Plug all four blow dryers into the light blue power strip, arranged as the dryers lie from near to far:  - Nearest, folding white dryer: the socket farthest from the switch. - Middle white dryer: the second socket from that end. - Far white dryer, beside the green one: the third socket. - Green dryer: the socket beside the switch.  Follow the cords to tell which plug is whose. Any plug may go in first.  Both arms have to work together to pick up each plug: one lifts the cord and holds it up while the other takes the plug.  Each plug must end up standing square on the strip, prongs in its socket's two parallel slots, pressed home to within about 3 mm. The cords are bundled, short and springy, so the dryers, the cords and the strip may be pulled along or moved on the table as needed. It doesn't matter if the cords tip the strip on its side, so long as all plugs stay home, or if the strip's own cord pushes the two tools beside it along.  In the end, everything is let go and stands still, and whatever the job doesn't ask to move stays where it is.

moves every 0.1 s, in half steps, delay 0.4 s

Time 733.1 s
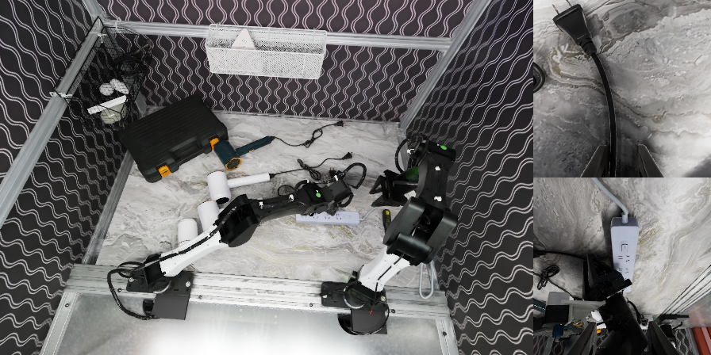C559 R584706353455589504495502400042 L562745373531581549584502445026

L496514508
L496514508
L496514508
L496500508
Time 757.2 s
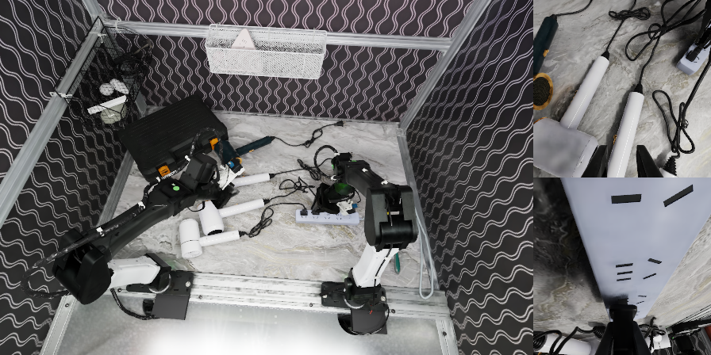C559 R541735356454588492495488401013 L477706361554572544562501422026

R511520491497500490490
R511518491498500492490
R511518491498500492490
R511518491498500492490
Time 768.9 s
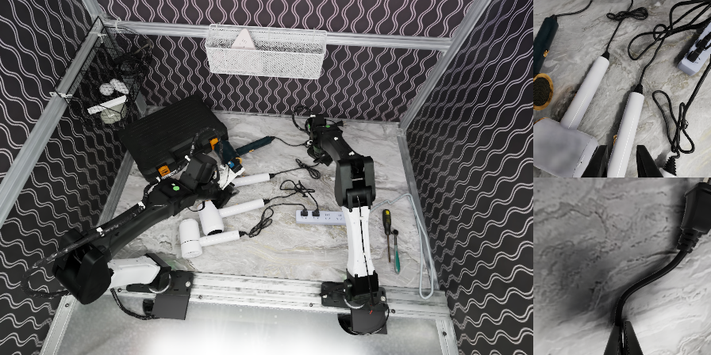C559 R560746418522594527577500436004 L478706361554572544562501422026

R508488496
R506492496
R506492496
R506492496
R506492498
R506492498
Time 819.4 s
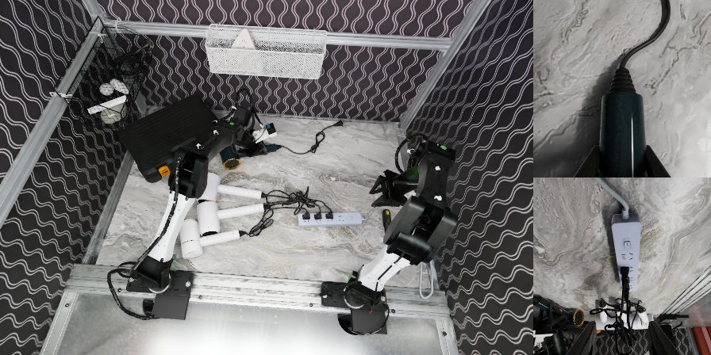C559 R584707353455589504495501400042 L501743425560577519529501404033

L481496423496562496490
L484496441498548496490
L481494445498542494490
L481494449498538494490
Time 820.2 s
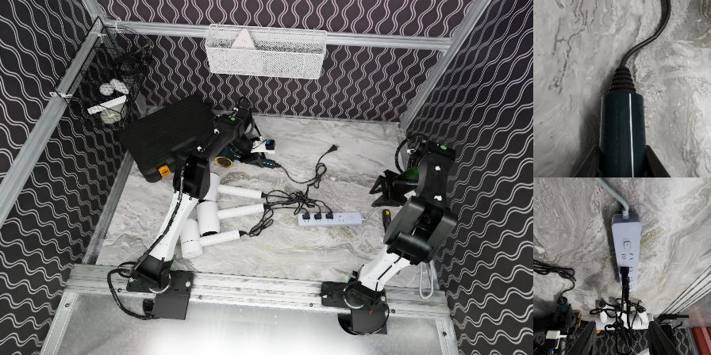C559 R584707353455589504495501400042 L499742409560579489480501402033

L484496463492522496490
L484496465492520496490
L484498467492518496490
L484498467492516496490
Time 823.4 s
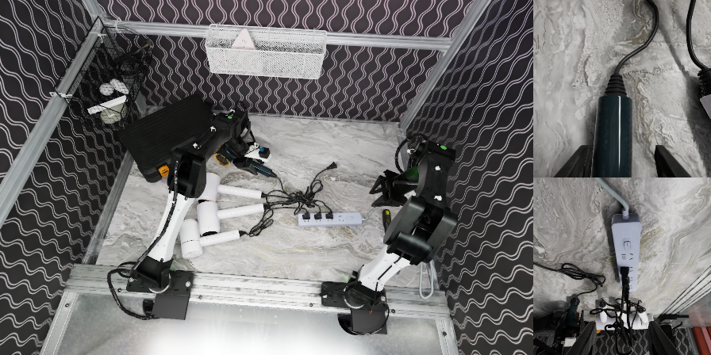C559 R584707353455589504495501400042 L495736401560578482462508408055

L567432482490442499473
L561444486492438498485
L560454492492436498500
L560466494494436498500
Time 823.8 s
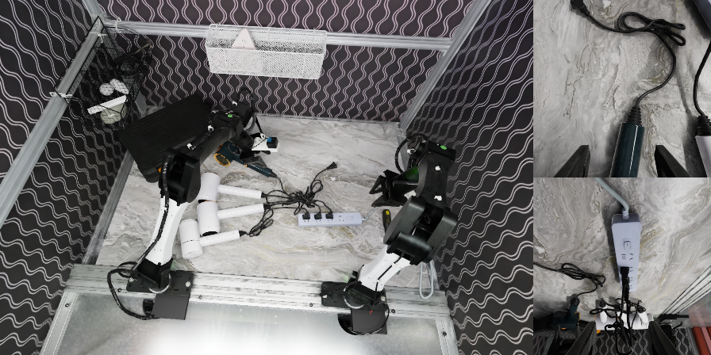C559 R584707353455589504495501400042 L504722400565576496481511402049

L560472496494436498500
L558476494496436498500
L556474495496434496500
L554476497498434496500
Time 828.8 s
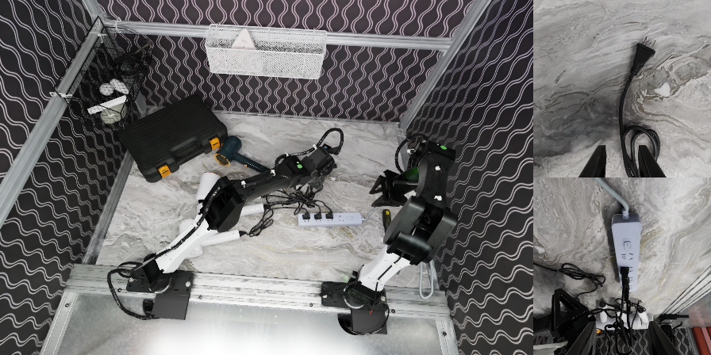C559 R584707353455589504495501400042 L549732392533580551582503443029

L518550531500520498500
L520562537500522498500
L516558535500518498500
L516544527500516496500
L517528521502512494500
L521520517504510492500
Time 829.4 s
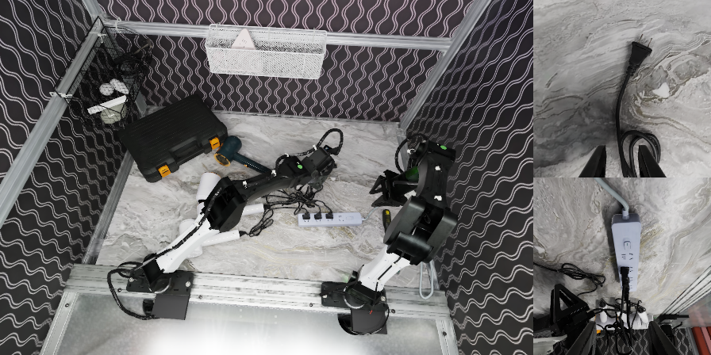C559 R584707353455589504495501400042 L550736393535580549579503439029

L519526515502508494500
L515534515502506496500
L511532513500506496500
L504530508
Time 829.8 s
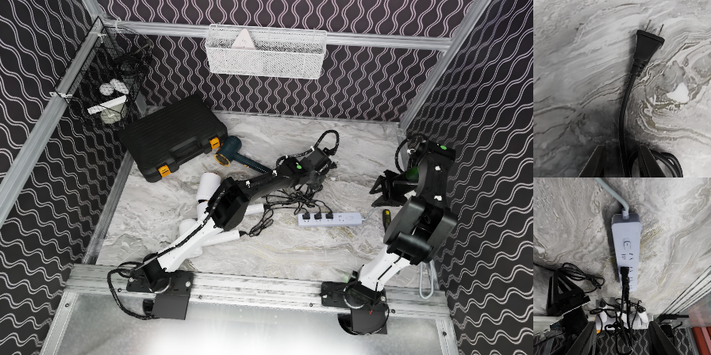C559 R584707353455589504495501400042 L551743396536581547576503436029

L500524506
L498524506498504500472
L498526506498504500472
L498526506498504502490
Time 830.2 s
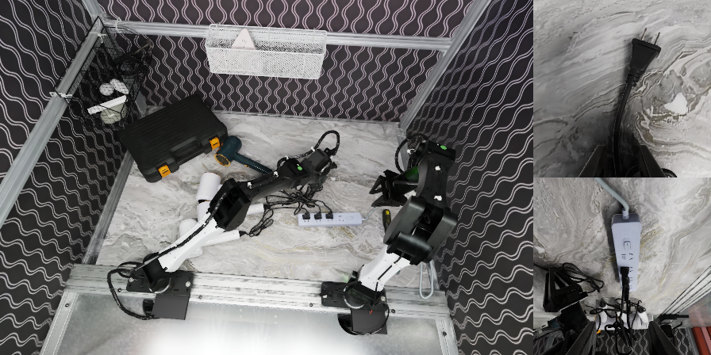C559 R584707353455589504495501400042 L553744397539579548576502435029

L496528502496504502500
L496526502496504502500
L496526502496504502500
L496512502496504502500
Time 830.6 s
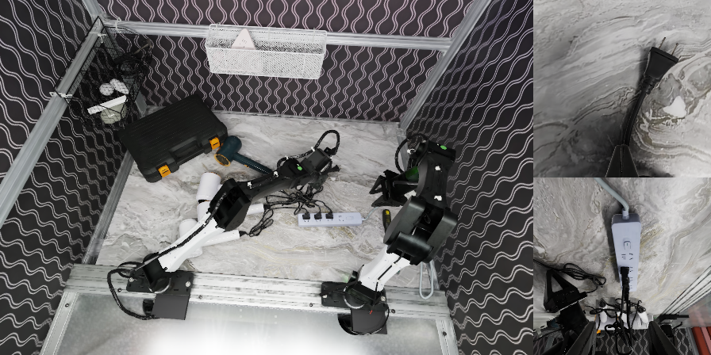C559 R584707353455589504495501400042 L554744398539578548576502435000

L496496502496504502500
L496496502496504502500
L496502502496504502500
L496512502496504502500
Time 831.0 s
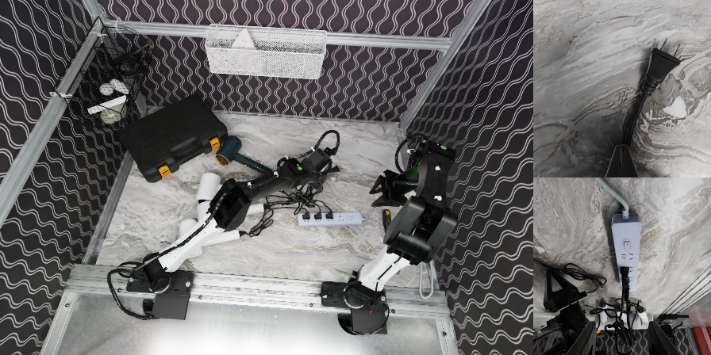C559 R584707353455589504495501400042 L554744398539578548576502435000

L496516502496504502500
L496518504
L498516504
L498516504
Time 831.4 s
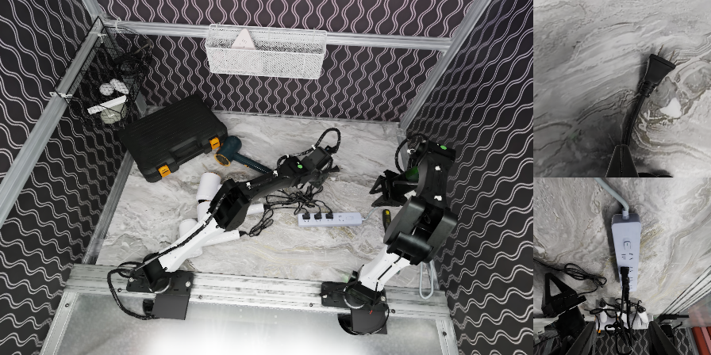C559 R584707353455589504495501400042 L554742398539579548576502435000

L498516504
L498516504
L498516504
L498516504
L498516504
L498516504
L498516504498504500528
L498516504498504500528
L498516506498504500519
L498514506
L498514506
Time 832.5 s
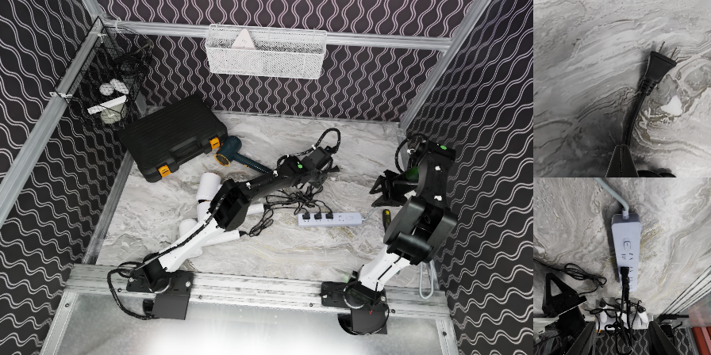C559 R584707353455589504495501400042 L553742398539579547576502435004

L498512506
L490484497
L481458489
L477438483
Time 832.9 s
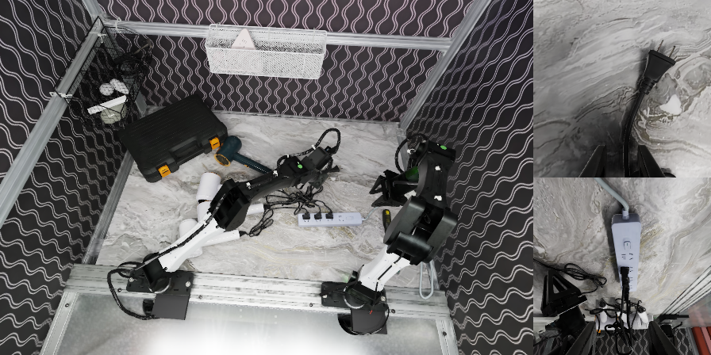C559 R584707353455589504495501400042 L553742397539579547575502434028

L481404483502502494500
L489404489504502492500
L494416492506502492500
L498438496504502494500
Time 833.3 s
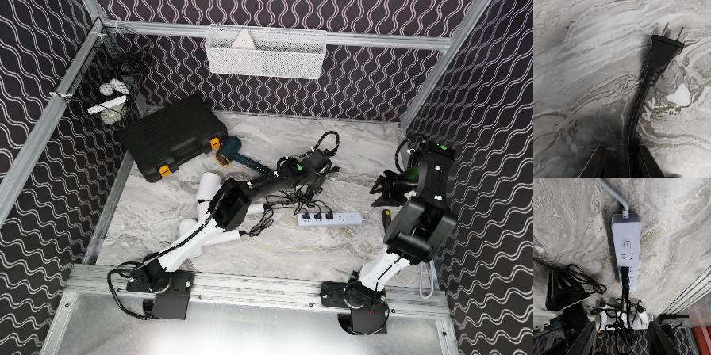C559 R584707353455589504495501400042 L551745396536581545575503434028

L498458496
L500466498
L500466500502502496500
L500464500502502494500
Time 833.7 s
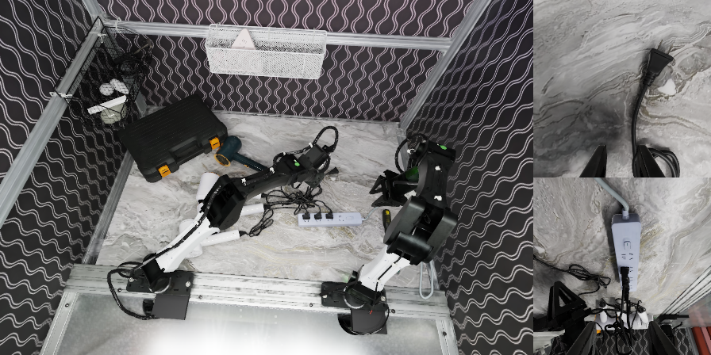C559 R584707353455589504495501400042 L549736394537581546575503434028

L502464500504502494500
L502464500504502494500
L504462500504502494500
L504456504504502492500
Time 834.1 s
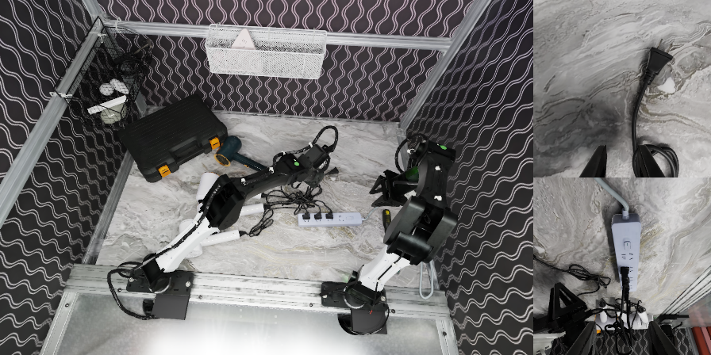C559 R584707353455589504495501400042 L548736394537581546575503434028

L506454504504502492500
L506454504504502492500
L506454502504502492500
L506454502504502492500
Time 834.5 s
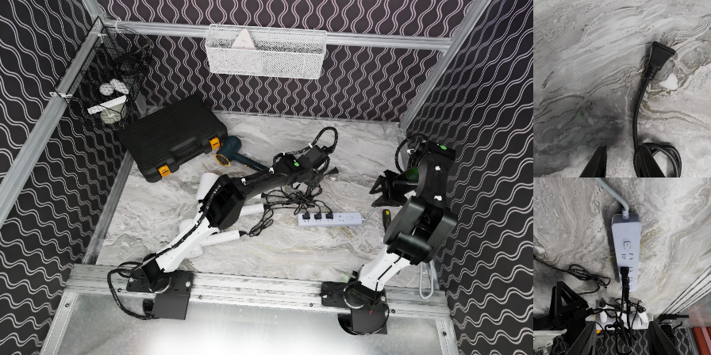C559 R584707353455589504495501400042 L548737393536582545575503434028

L500500500500500500500
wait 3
L512512501
L524526501500502498500
L526536502
L520546499
L514542499
L516532503
L516522505
L518520507502502494500
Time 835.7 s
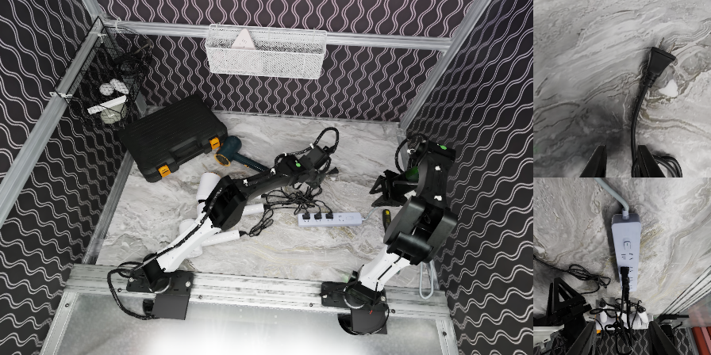C559 R584707353455589504495501400042 L550740394536582545575503434028

L514518505
L512516503
L510516501
L508516500500502498472
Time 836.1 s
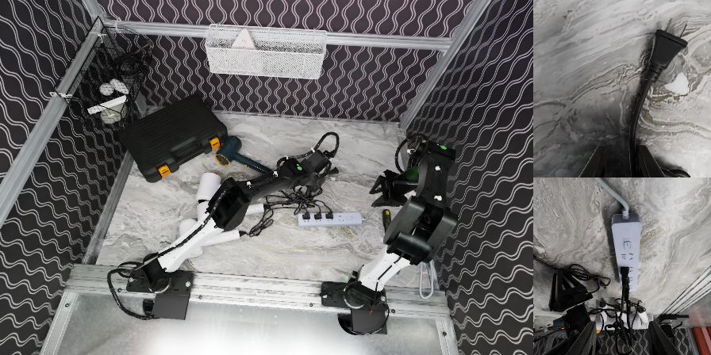C559 R584707353455589504495501400042 L550745394535582544575503434028

L508516500500502498472
L506518500500502498490
L504518498
L504518498
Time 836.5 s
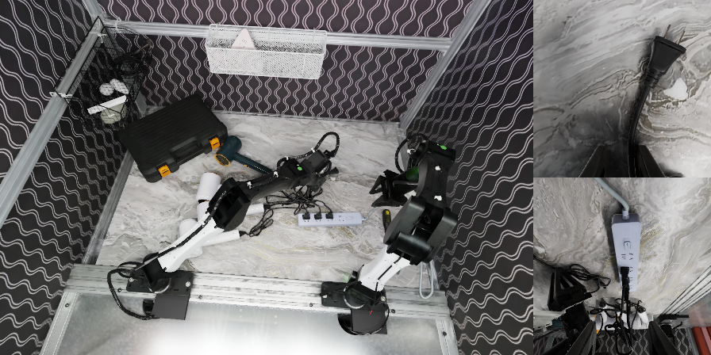C559 R584707353455589504495501400042 L551745395537581545575503434019

L504518498
L504500498
L502484498
L502484498
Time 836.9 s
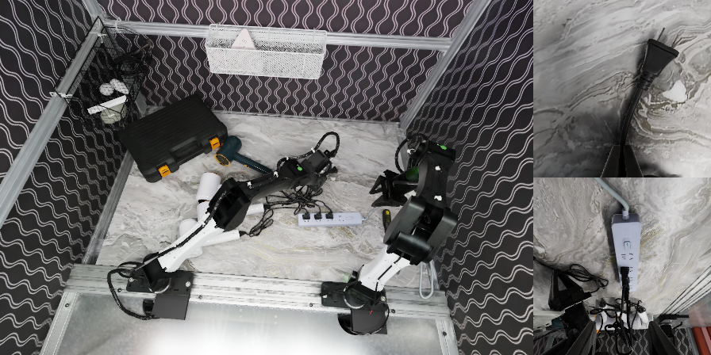C559 R584707353455589504495501400042 L552745395537581545575503434005

L504486498
L506490498
L506490500
L508490500
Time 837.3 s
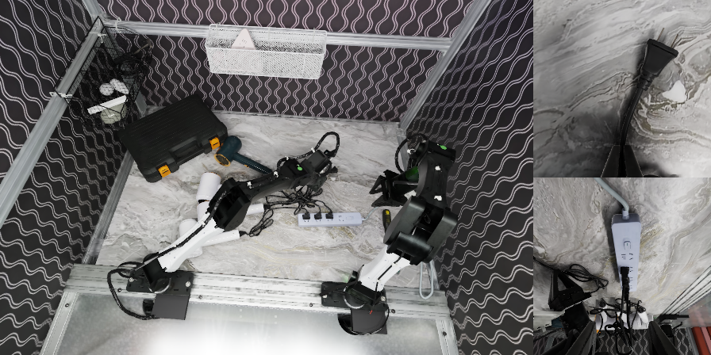C559 R584707353455589504495501400043 L552745395537581545575503434005

L508488502
L508488502
L508490502
L508492500
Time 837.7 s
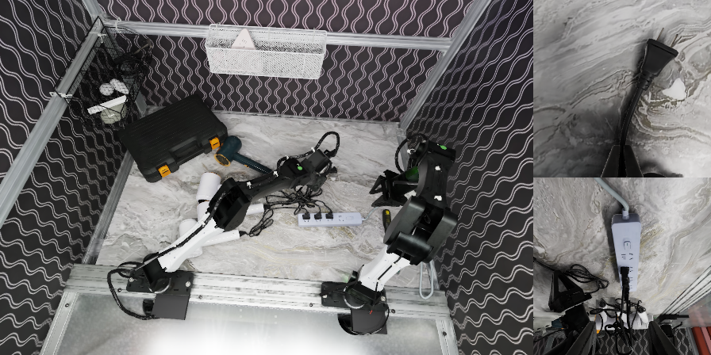C559 R584707353455589504495501400043 L551745395536582545575503434004

L508492500
L508492500
L508494500
L508492500
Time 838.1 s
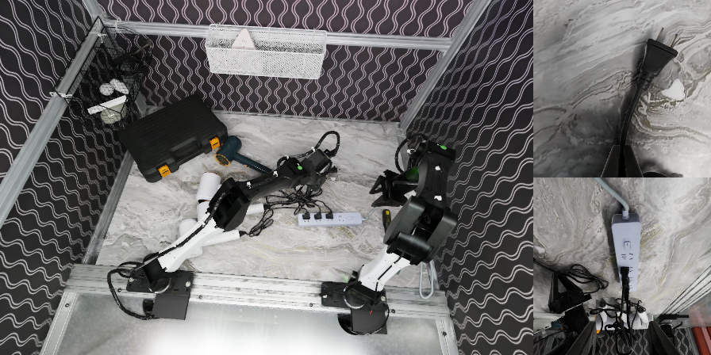C559 R584707353455589504495501400043 L551744395536582545575503434004

L512472497508498496497
L516452497517494491497
L522432493529490488497
L528406492539488482497
L536384494547486477497
L542368503554482471497
L543356511558480466497
L539356512560478464497
L535356510560478464497
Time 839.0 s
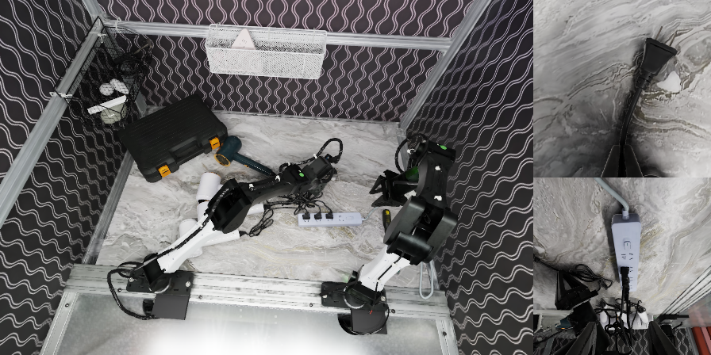C559 R584707353455589504495501400043 L552744392533578553576510436004

L531356508562476466497
L530354506562476466497
L530356498562478468497
L528362492560478468497
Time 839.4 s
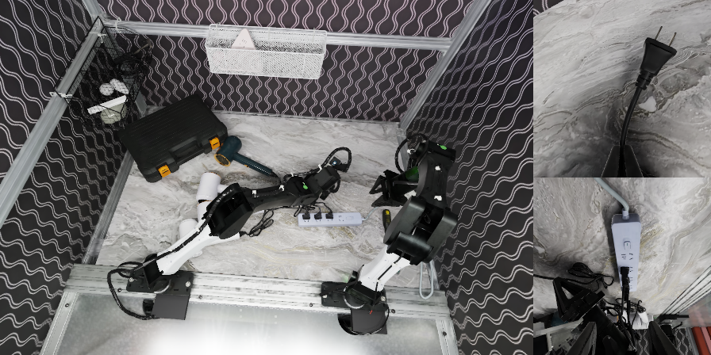C559 R584707353455589504495501400043 L557735390535561571581518444004

L523374489558478470497
L514408493557492517497
L506444498556502563497
L502470500554510601497
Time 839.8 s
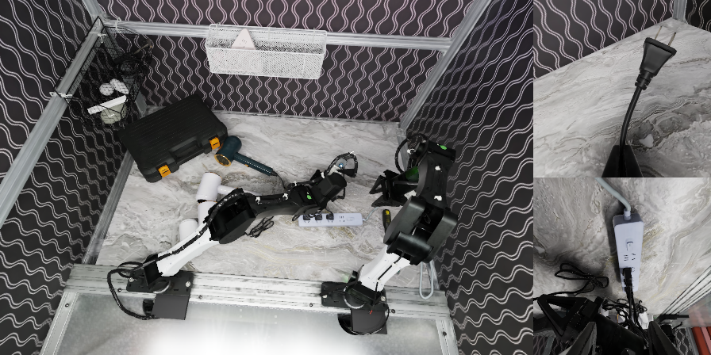C559 R584707353455589504495501400043 L562721391533536587587523457004

L502482500553514621497
L504506498538512596497
L504530496522508565497
L504530496525510575497
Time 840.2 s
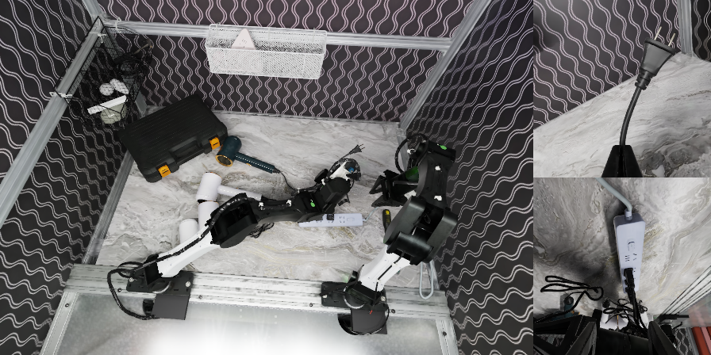C559 R584707353455589504495501400043 L564710390530516594584543466004

L506526496534514598497
L506520496541518620497
L506518496546520631497
R492496529503496490500 L506516496544518624497
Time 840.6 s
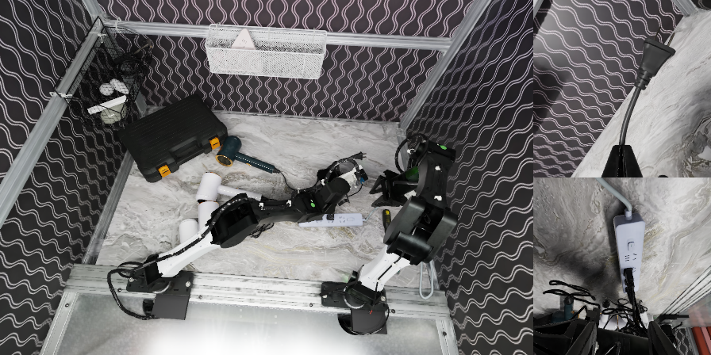C559 R584707353455589504495501400043 L563710391529513595552581472004

R485494557505492482500 L506518496539516614497
R481492583506490472500 L506516496536516604497
R488498569507494478500 L506516496527512575497
R494502566505496476500 L506516496517508545497
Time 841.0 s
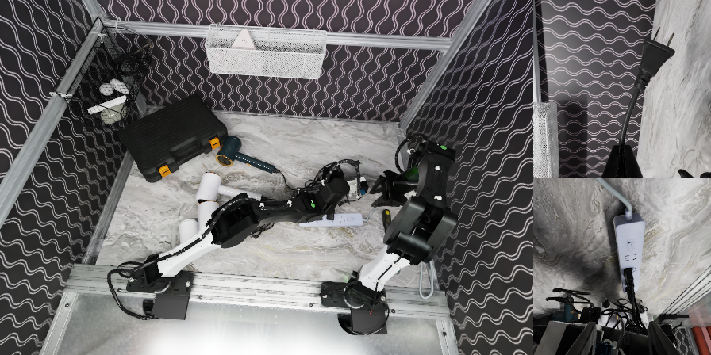C559 R584707354455589504495501400043 L562711391531513594500599487004

R494500570504496472500 L506514496509504523497
R493496589508494465500 L506514496505502512497
R490498569506496474500 L506516496504502506497
R494500566506498474500 L506514496
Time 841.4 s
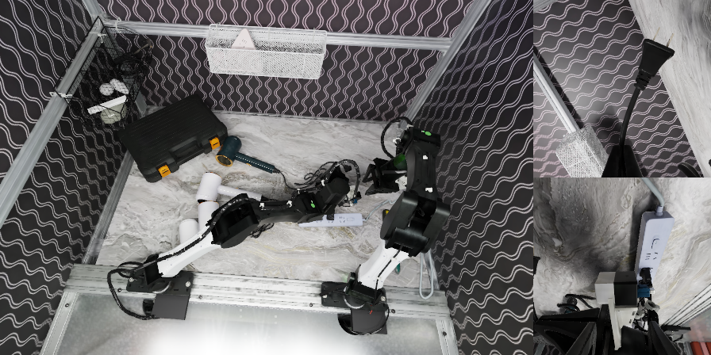C559 R580705363464593504503505400043 L561711391532513594455589503004

R496502570506496472500 L506516496
R495500582506494468500 L506516496
R492504559503496476500 L506516496
R497512542499498478500 L506514496
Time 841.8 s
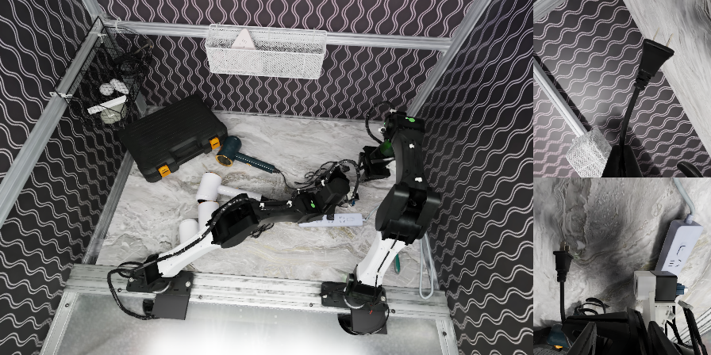C559 R577704375475597505509507401043 L561711391532513594449586506004

R502516532497500480500 L506516496
R502518538497498480500 L506516496
R498518534499496482500 L504516494
R497520522497498486500 L504516494
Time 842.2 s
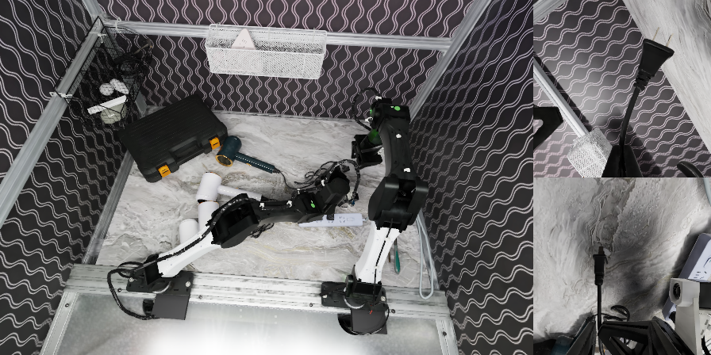C559 R575704386487599508514510401043 L561711391532512594448585506004

R501520512495500490500 L504516494
R503520512496500492500 L504516494
R503520510496500492500 L504516494
R501520510496500492500 L504516494
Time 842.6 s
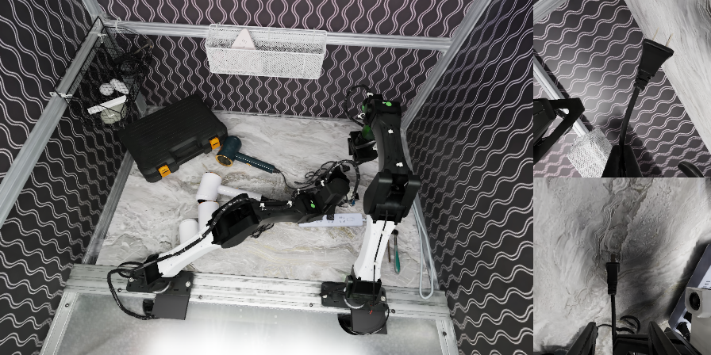C559 R574707391493600507516508402043 L561711391532512594449586507004

R498518508498500492500 L504516494
R498518508498500494500 L502516496
R500514506 L500514498
R500514506 L500514500
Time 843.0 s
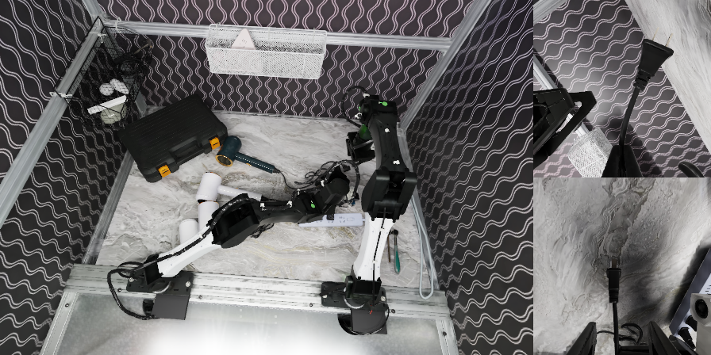C559 R575710392495600504517505402043 L562711391532511594449586507004

R500512506 L500514498
R500512506 L498512500
R500512506 L498512500
R500512506 L498512500
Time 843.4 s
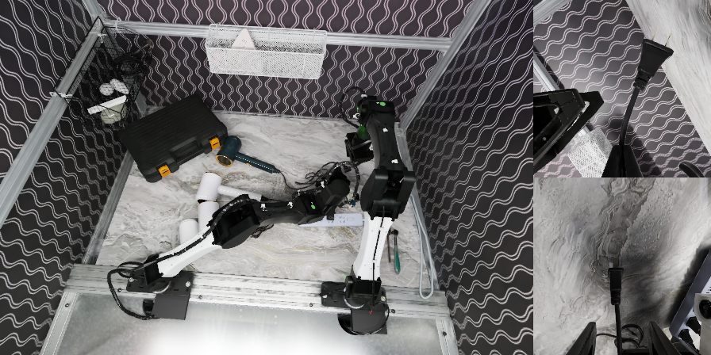C559 R574711392496600503517504402043 L562711391533511594450586508004

R502512506 L498512500
R502512506 L498512500
R500512506 L498512500
R500512506 L498512500
R500512506 L498510500
R500512506 L500510500
R500512506 L500508500
R500510506 L500508500
R500508506 L500506500
R502504504 L500506500
R502504504 L500506500
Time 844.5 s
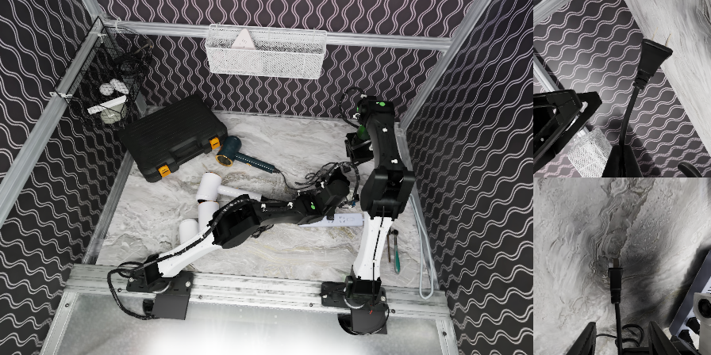C559 R574711392497600503517503401043 L562712391533511594450586507004

R500504504 L500506500
R502504504 L500504500
R502504504
R502504504
R500504504
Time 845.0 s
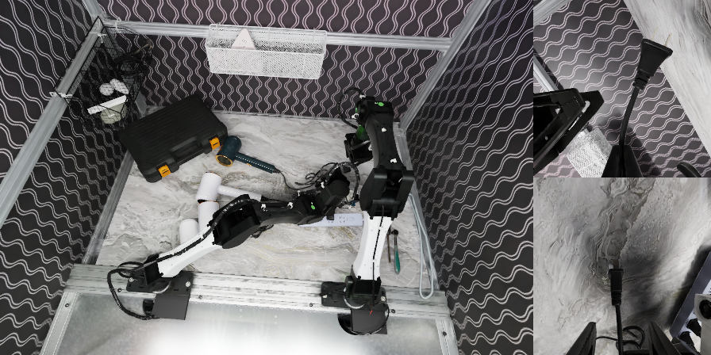C559 R574712392497600502517503401043 L562712391533511594449586507004

R500504504
R500504504
R500504504
R498520504504502500500
R494538506508502500500
R490548505510502501492
R487530515518502501492
R489506525526502500495
R491500525524502501500 L500496502
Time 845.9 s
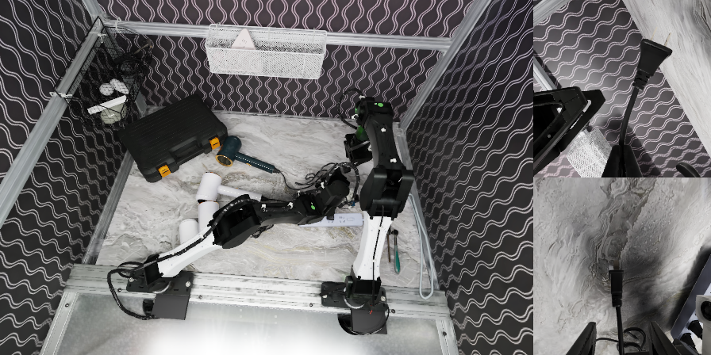C559 R574715392497600501517501401043 L562713391533511594449586507004

R493490520520502501500 L500494502
R495492520516502501500 L500496502
R495492516514500501500 L500496502
R495494512512500501500 L498496502
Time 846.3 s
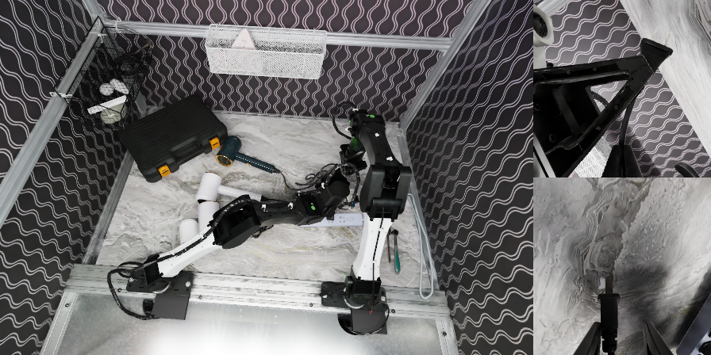C559 R573726391498600500516501401035 L562713391533512594448585507004

R496490506510500501500 L498496502
R496488508510500501500 L500496502
R494490508510500501500 L500496502
R494494506508500502500 L500496502
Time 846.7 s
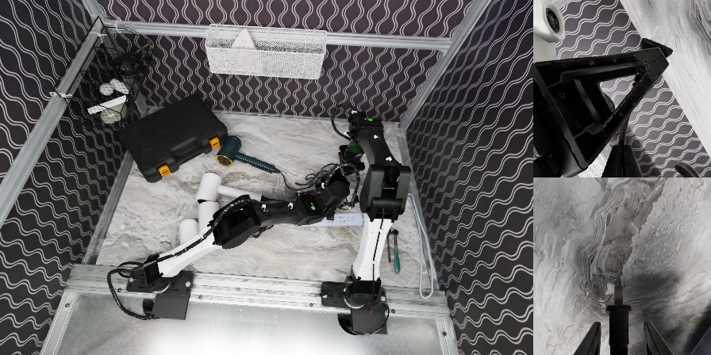C559 R573729393498600504515504401035 L562713391533512594448585507004

R494496506508500502500 L498496502
R496492506508500502500 L498496502
R496488506508500502500 L500496502
R496484504506500502500 L500496502
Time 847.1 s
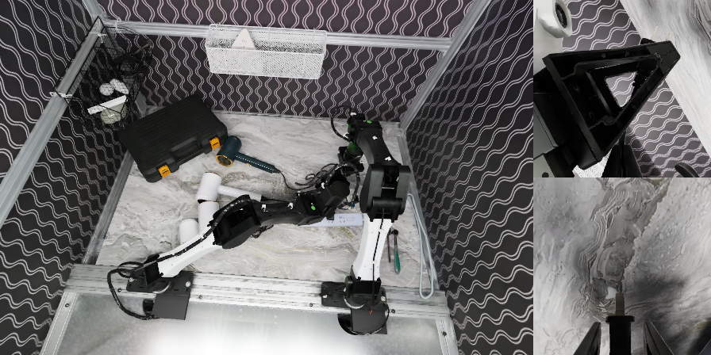C559 R573731393498600505515505401035 L562713391533512594448585507004

R496482504506500502466 L500496502
R496484502506500502466 L498496502
R496482504506500502483 L498496502
R496484504506500502483 L500494502
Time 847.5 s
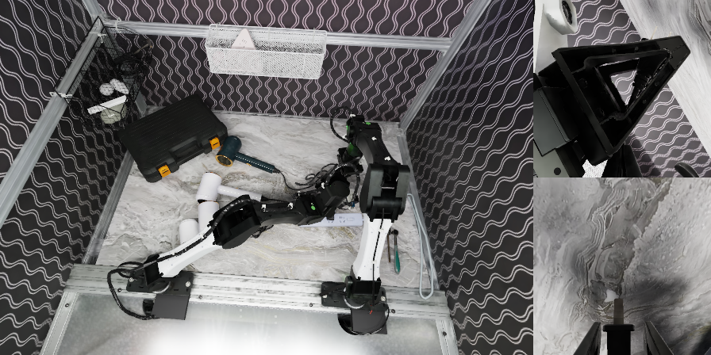C559 R573732393498600505515505401035 L562713391533512594448585507004

R496484502506500502483 L500496502
R496484502506500502490 L500496502
R496484502506500502490 L500494502
R496484500 L500494502
R496482500 L500496502
R496482500 L500494502
R496482502 L500494502
R496482502 L500494502
R496482502 L500494502
R496482502 L500494502
R496482502 L500494502
R496482500 L500494502
R496482502 L500494500
R496484502 L500496500
R496486502
R496486502
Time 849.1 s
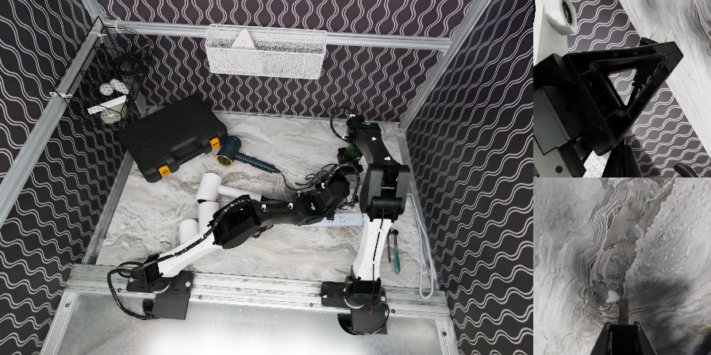C559 R573732394498600506515506401018 L562714391532512594448585507004

R496486502
R496486502
R496486502
R496486502
R496486502
R496486502
R496486502
R496488502
R496490500
R498492500
R498494498
